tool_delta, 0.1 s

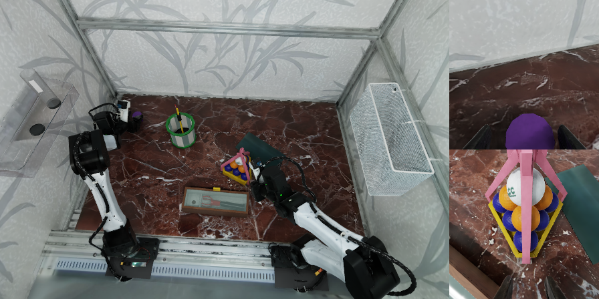R 119 877 385, -35 69 63, 87 0 49, 27. L -420 925 742, 33 33 89, 94 1 -35, 62. Camera 972, 0 86 51, 100 0 0

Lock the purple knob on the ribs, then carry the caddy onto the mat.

R500498500501500499501 L494502505499498500499
